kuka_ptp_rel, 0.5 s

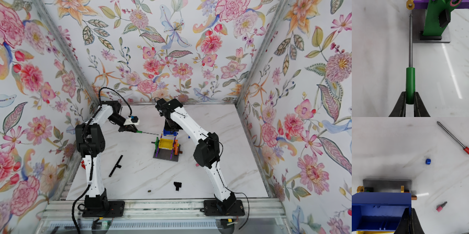R joints 37 130 135 -92 15 43, 377 -68 177, 20 -16 -97, -12 -98 14, 3. L joints 1 134 117 -81 41 103, 424 199 106, -11 -65 -76, -99 17 0, 12. Camera -120 -61 901, 64 0 -77, -1 -100 0

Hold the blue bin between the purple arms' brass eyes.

R: PTP_REL {A1 0.11, A2 0.60, A3 1.16, A4 -0.71, A5 -0.36, A6 0.59}
R: GRIP(0.0)
L: PTP_REL {A1 0.00, A2 -0.16, A3 0.00, A4 0.00, A5 0.00, A6 0.00}
L: GRIP(0.0)
